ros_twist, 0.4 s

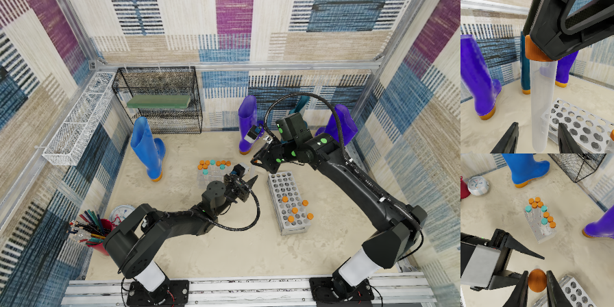R 337 -27 290, 36 61 -70, 86 -50 0, 20. L 337 -16 201, 71 -70 -4, -70 -71 0, 39. Camera -114 60 889, 62 0 -78, -2 -100 -1

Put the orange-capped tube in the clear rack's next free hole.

right_twist: {linear: {x: 0.000, y: 0.000, z: 0.000}, angular: {x: 0.00, y: 0.00, z: 0.00}}
right_gripper: {position: 0.014}
left_twist: {linear: {x: 0.001, y: -0.001, z: -0.001}, angular: {x: 0.00, y: 0.00, z: 0.00}}
left_gripper: {position: 0.022}
